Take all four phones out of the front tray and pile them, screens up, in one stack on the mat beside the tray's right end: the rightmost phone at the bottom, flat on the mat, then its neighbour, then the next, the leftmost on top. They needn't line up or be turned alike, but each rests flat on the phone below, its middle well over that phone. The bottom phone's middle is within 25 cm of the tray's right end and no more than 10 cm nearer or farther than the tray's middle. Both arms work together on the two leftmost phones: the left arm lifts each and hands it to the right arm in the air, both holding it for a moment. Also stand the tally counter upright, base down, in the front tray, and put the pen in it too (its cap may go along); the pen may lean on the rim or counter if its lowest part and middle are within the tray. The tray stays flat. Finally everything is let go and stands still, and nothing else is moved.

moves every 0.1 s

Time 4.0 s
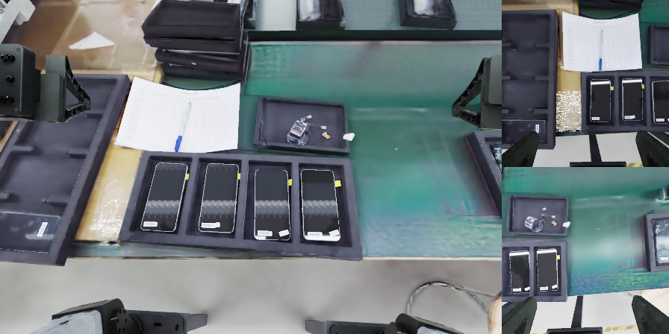C563 R574564300504589545600500490092 L435564307505588547600498494092

R492514500497500500500
R485527499493500500500
R477541499490501501500
R474545498490502500500
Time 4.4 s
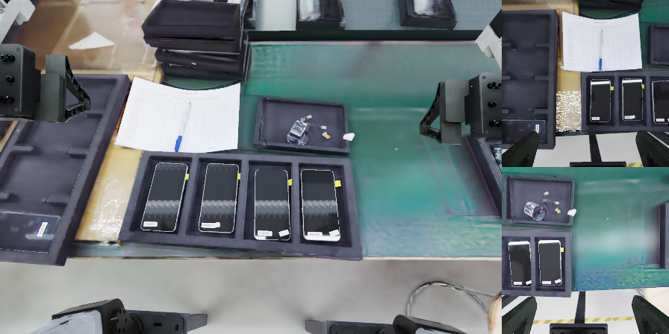C563 R567576300501594535600501494092 L435564307505588547600498494092

R473549497490503500500
R473549497490504499500
R473549497490505499500
R473550498489505499500
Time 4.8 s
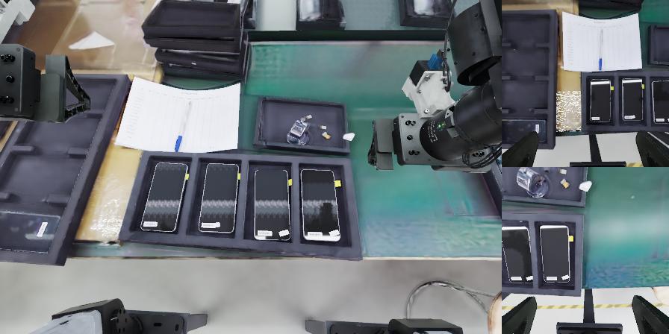C563 R557594299500598522600501495092 L435564307505588547600498494092

R473553499487505500500
R473554499487505500500
R472554499487505500500
R471554499487504499500
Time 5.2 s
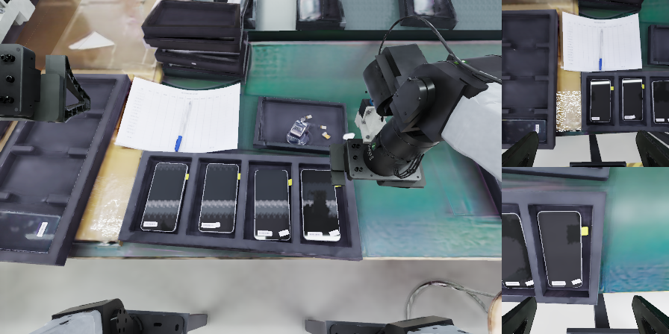C563 R548610299500600508600500495092 L435564307505588547600498494092

R474550499490504500481
R477545498492504500481
R481536498496504500491
R482531499498503500500
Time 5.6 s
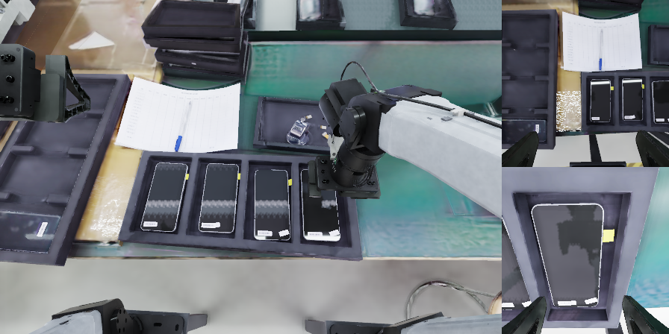C563 R540628299502600498600498493074 L435564307505588547600498494092

R489518498
R494509498
R497502501
R497501502
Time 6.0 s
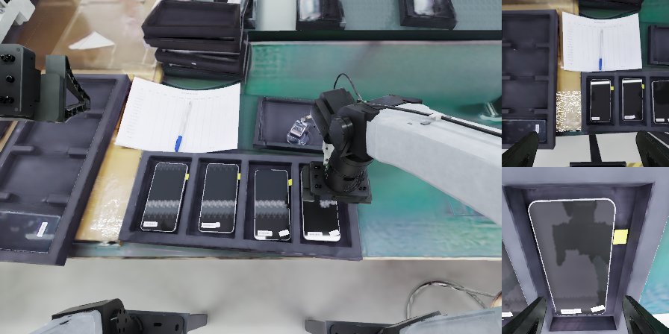C563 R539631298502600497600498492074 L435564307505588547600498494092

R497501501
R497501501
R497501501
R498501500
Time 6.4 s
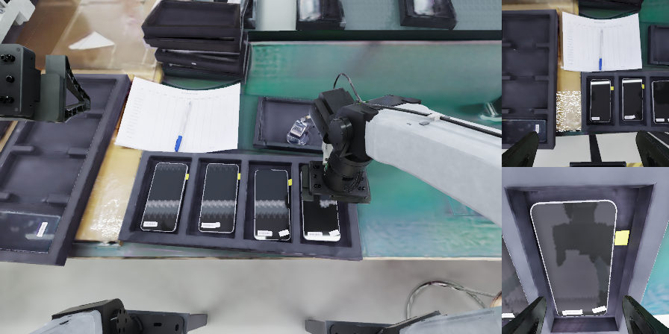C563 R538631298502600497600498491074 L435564307505588547600498494092

hold
hold
hold
R498507500503499501500
R497514500506498502500
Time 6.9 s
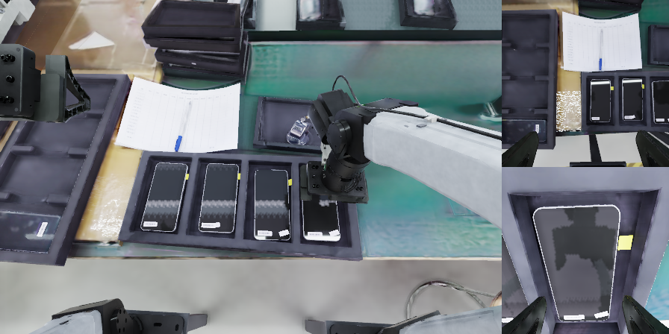C563 R538632299501600499600499491074 L435564307505588547600498494092

R498516498503499502500
R498512500
R498505503
R499503500
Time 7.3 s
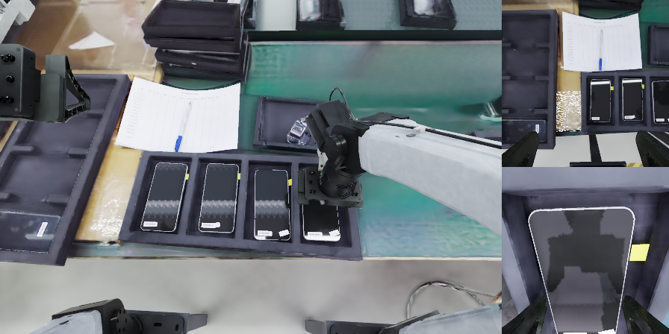C563 R537637299499600502600501492074 L435564307505588547600498494092

hold
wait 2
R500500500500500500509
R500501500500500499509
R501502499499500499505
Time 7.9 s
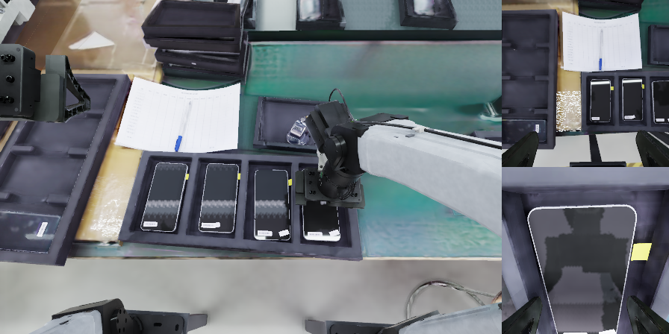C563 R537637299499600502600501492082 L435564307505588547600498494092

R501503499
R501506497498500499500
R501509496496500499500
R502510496496500498500
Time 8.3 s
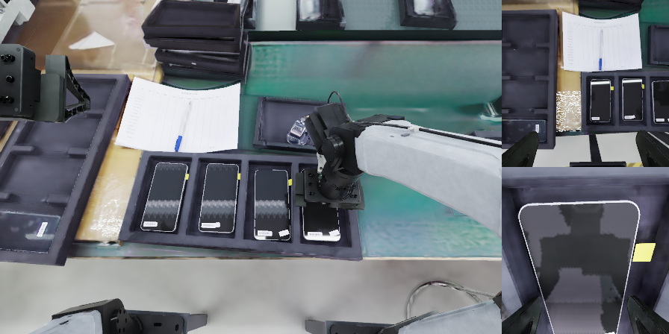C563 R537639298501600500600499492083 L435564307505588547600498494092

R501509496496500499500
R501508497497499499500
R500508496496499499500
R500508496496499499500
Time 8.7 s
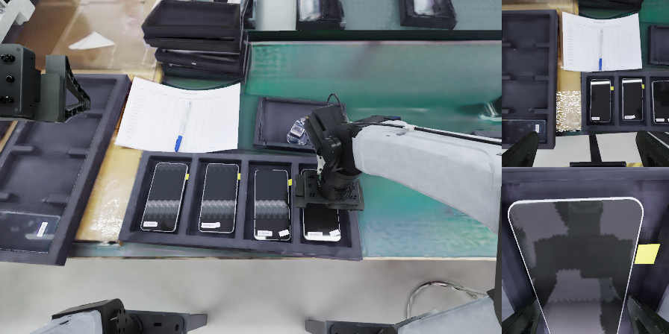C563 R537640298502600498600498492083 L435564307505588547600498494092

R500507497497500500500
R499505497
R499505497
R499505497
R499505497
R499505497
R499505497
R499505497497499500472
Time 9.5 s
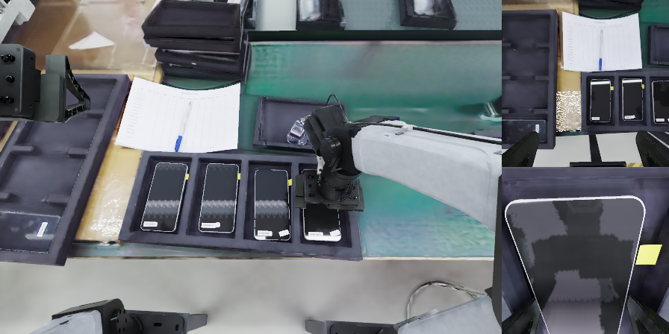C563 R537640298501600498600499492079 L435564307505588547600498494092

R499505497497499500472
R501505497498500499480
R501505497498500499480
R502505497498500499480
R502496498500500500490
R502487498502499500490
R502472499505499501490
R501458501509500503490
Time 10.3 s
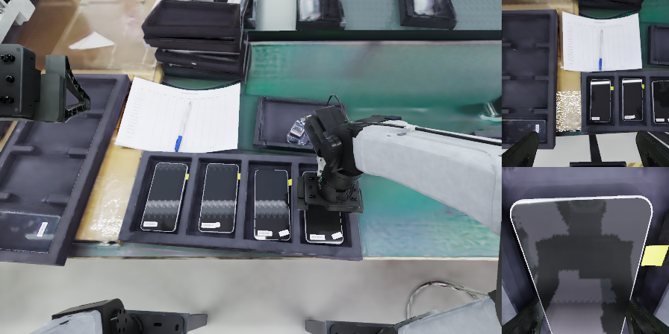C563 R537638296501600496600499492076 L435564307505588547600498494092

R500449509511499503490
R499448514510499503490
R518460519507500502490
R535469523507500502490
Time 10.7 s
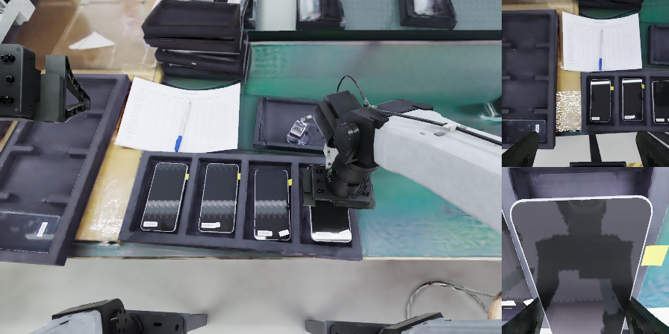C563 R540629295499600497600500491076 L435564307505588547600498494092

R552481522506499501490
R557489520505496500490
R558495518505494499490
R559500517503493499490
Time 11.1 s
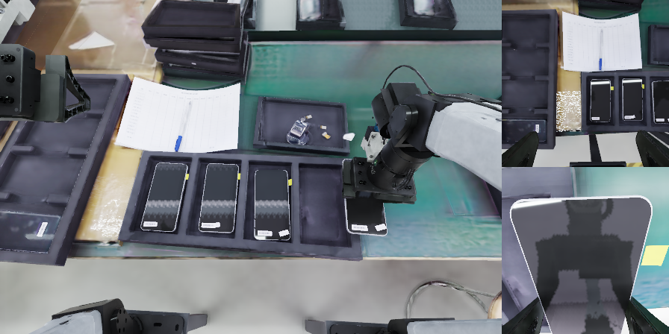C563 R559629298499600496599501486076 L435564307505588547600498494092

R561503517502493499490
R562503517502493498490
R550506518504493498490
R538510517505493497490
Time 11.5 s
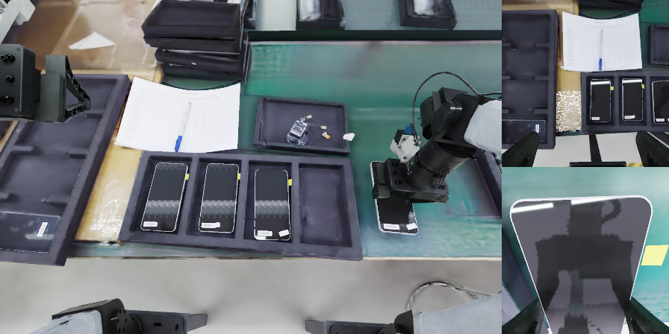C563 R575635300497600494599502487076 L435564307505588547600498494092

R521513513504494498490
R511514509503495498490
R505511504502497498490
R503509499
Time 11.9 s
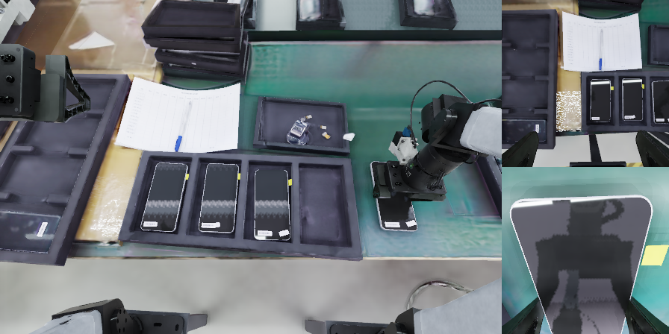C563 R578641302498600497600502491076 L435564307505588547600498494092

R503503499
R504499501
R505498501501499498517
R505498501501499498517
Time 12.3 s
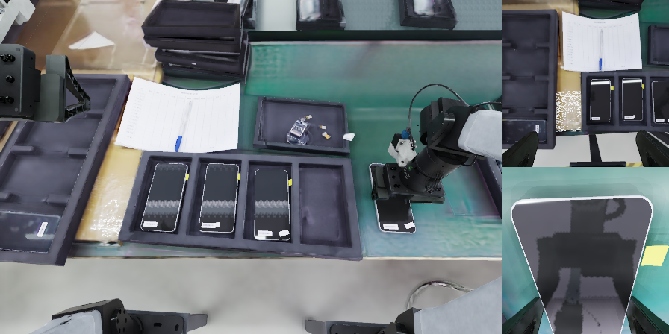C563 R577642302498600497600502491085 L435564307505588547600498494092

R505498501501499498513
R505498501
R504498501
R503498501
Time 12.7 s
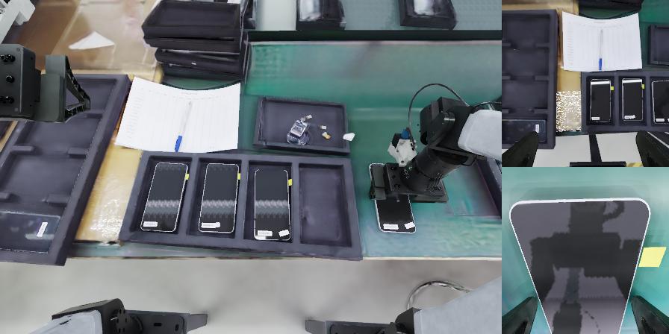C563 R578642302499600497600501492092 L435564307505588547600498494092

R502499500
R502499500
hold
hold
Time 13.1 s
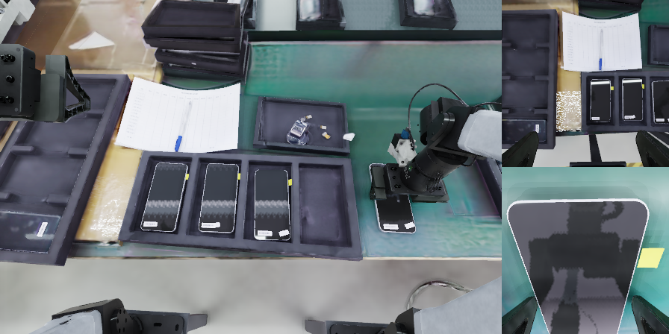C563 R578642302500600497600500492092 L435564307505588547600498494092

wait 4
R501484501
R501470502
R499453508
R498442519506500498500
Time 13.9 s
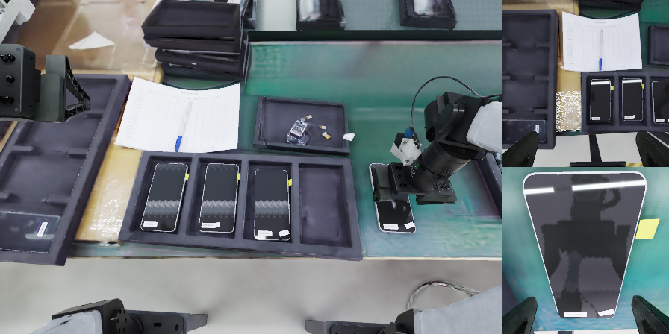C563 R577634299498600492600501492092 L435564307505588547600498494092

R476454521507500497500
R454471518506501497500
R437485512504501498500
R434489509503504498500
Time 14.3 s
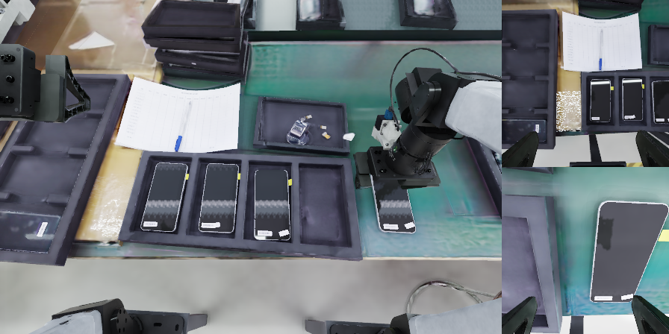C563 R563627303501600496600499499092 L435564307505588547600498494092

R435489507503507498500
R434489507502508498500
R434489509503508498500
R434491511503508498500
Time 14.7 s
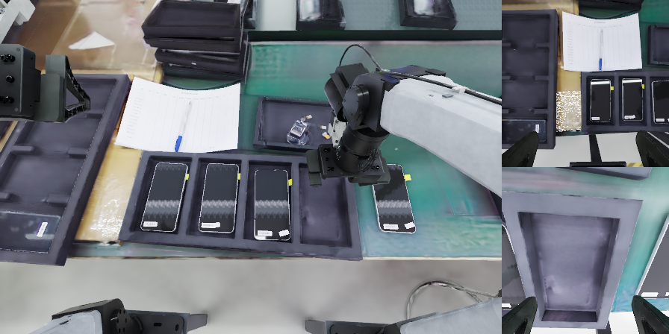C563 R540624304503600497600497500092 L435564307505588547600498494092

R434496508501508497500
R433497508501508497500
R438503508501508498482
R444509508501508498482
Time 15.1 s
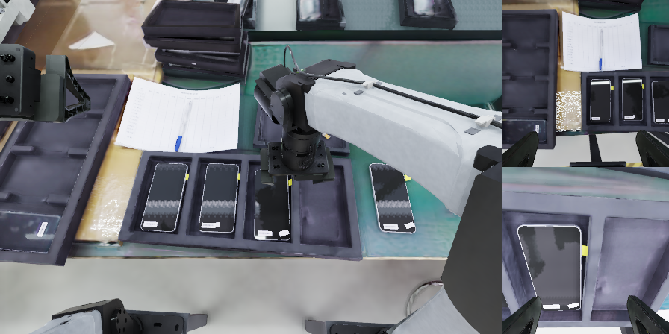C563 R519625305505600497600495499079 L435564307505588547600498494092

R460518506501507498491
R471523506501506499500
R484516505501505499500
R491508504501504499500
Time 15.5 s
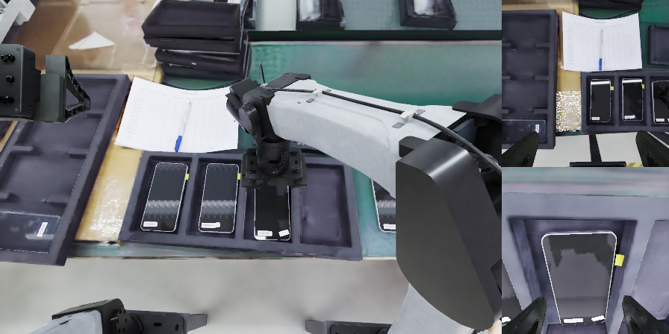C563 R511631306506600496600493495074 L435564307505588547600498494092

R494502503501503499500
R494502503
R494502503
R494501503
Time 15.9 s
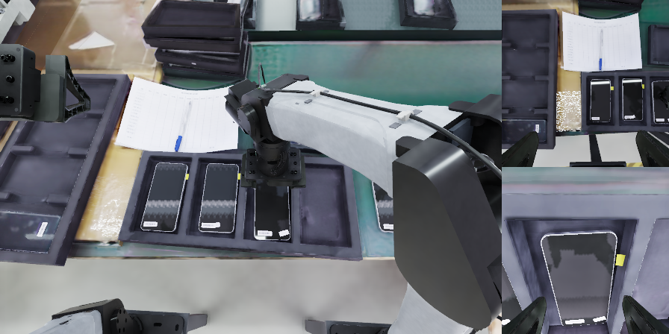C563 R511631306507600496600493494074 L435564307505588547600498494092

R495501503
R496500504
R498499503
R499499502
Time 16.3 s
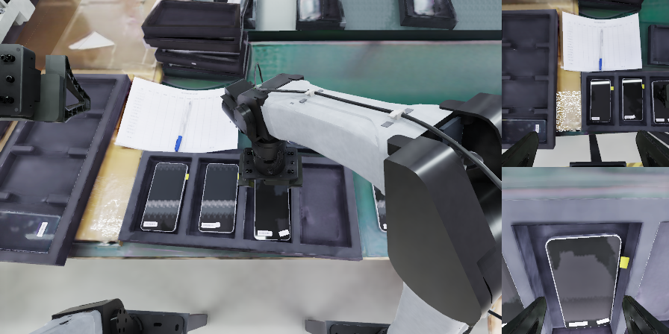C563 R510631306507600497599493493074 L435564307505588547600498494092

hold
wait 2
R503504511
R506508522
R506514520
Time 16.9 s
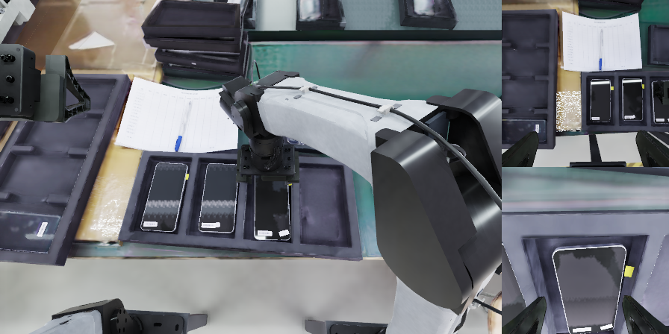C563 R509633310507600497599493493074 L435564307505588547600498494092

R507518516
R506512508
R504505505
R505500504
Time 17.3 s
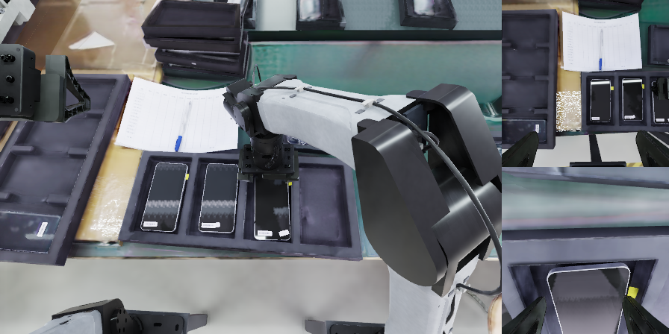C563 R509637312508600497599492493074 L435564307505588547600498494092

R505499504
R505500503
R505500503
R504500503
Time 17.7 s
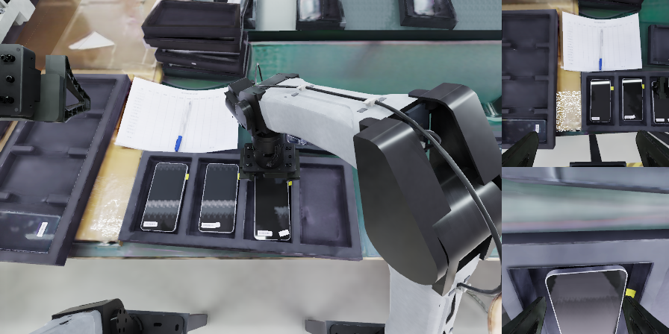C563 R510636313507600497599492493074 L435564307505588547600498494092

R502500501
hold
hold
hold
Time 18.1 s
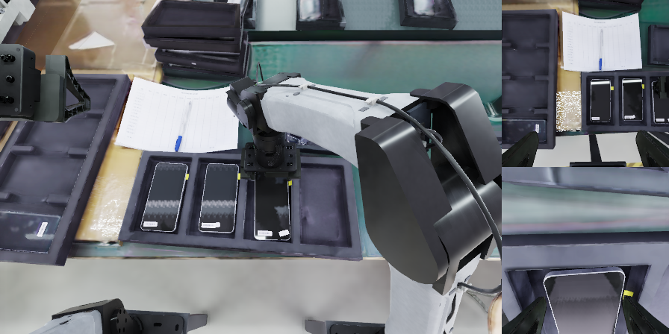C563 R510636313507600497600493494074 L435564307505588547600498494092

R500500499500500500507
R500501499499500500508
R500503499
R500504498
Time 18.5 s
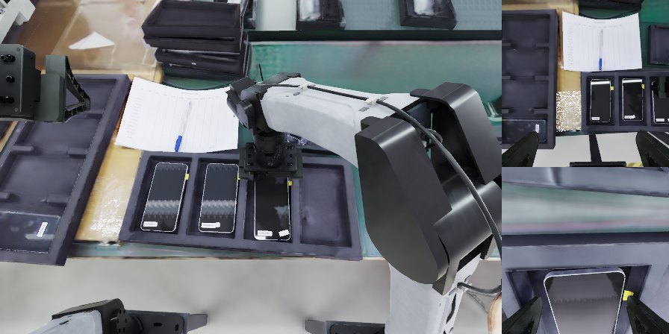C563 R510636313507600497600493494081 L435564307505588547600498494092

R501507498498500499500
R501509497497500498500
R502511496496500498500
R502510496497500498500
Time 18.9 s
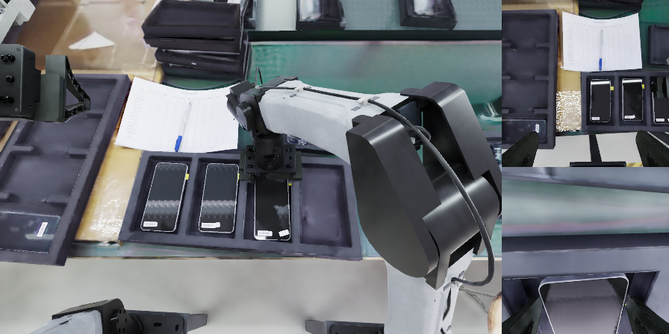C563 R511639313509600495599491494081 L435564307505588547600498494092

R500508498500500501500
R499507500502500503500
R501507497
R503506493
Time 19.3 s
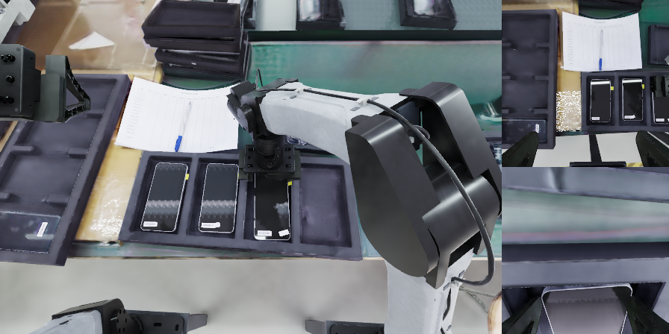C563 R510640314507600498600493495081 L435564307505588547600498494092

R503505493
R503505493
R503505493
R503505493
R503505493
R503505493
R502506493499501502495
R501506493499501503495
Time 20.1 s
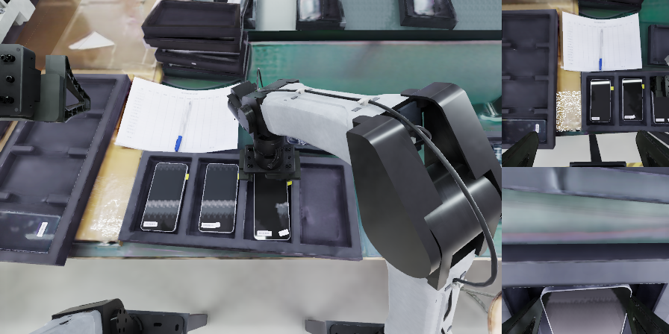C563 R510640314505600499600495495079 L435564307505588547600498494092

R501506493498502504500
R501506492498502505500
R501505492498501504500
R501505492498501502500
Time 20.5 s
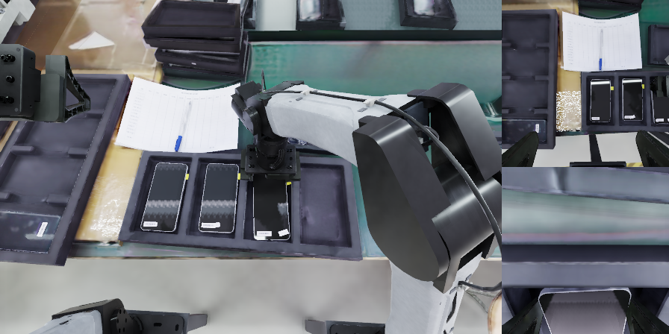C563 R509640314502600499600498495077 L435564307505588547600498494092

R501505492498501501478
R501505492498501501478
R502505492498501501480
R502505492498501501480
R502505492498501501480
R501496496500501503490
R500487500503501504490
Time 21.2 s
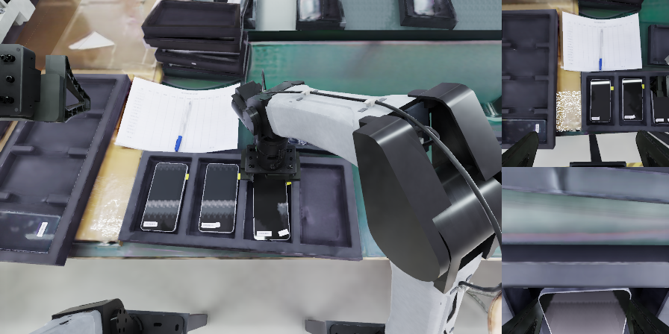C563 R509640314501600499600499495077 L435564307505588547600498494092

R500472500505501506490
R500458500507501506490
R499448501506501506490
R499446501504501505490
